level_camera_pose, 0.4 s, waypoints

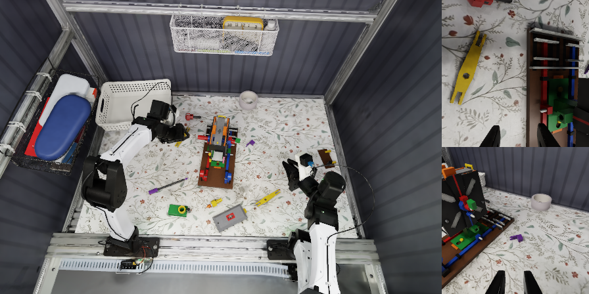R 255 780 366, -46 25 85, 88 1 47, 19. L -144 864 527, 46 82 33, 89 -45 -10, 35. Camera 981, 1 88 48, 100 -2 0
R564695341454525585588501547019 L464716382546582533589455490035

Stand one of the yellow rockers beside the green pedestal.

R564695341454525585588501547017 L458721383522597511594482473036
